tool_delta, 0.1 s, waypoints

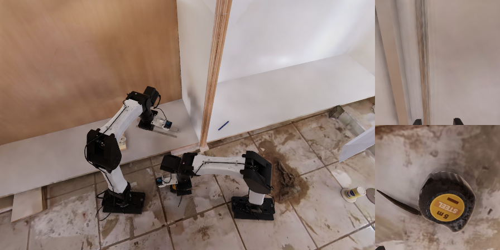R -27 903 256, -15 99 -3, -19 0 98, 94. L -175 822 521, 5 99 11, -29 12 -95, 27. Camera 992, 1 84 54, 100 -1 0

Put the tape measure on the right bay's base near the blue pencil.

R512504521499500502501 L500500500500500500501
